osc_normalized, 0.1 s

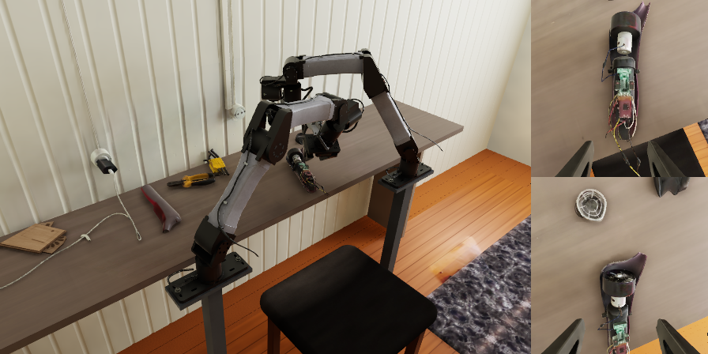R 301 -132 134, 11 -18 -98, -39 -91 12, 67. L 142 -79 127, 52 -12 -85, -37 -92 -10, 50. Camera -690 751 803, 67 -51 -54, -61 -80 0

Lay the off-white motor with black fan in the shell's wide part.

done
